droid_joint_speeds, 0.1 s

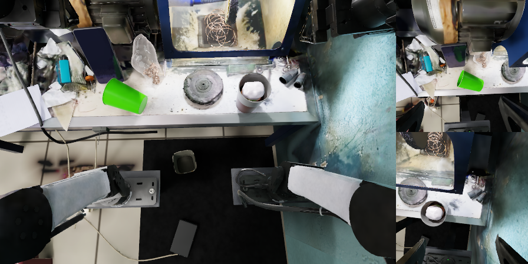R joints -10 77 92 -85 -5 -16, 263 -238 666, 38 4 -93, 12 -99 1, 82. L joints 12 77 98 -85 7 12, 274 247 697, 47 -3 -88, -2 -100 2, 92. Camera -8 1 975, 28 -1 -96, -3 -100 0

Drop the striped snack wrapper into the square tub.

[0.37, -0.10, -0.70, 0.27, -0.05, -0.68, 0.28, 0.00, 0.00, 0.00, 0.00, 0.00, 0.00, 0.00]
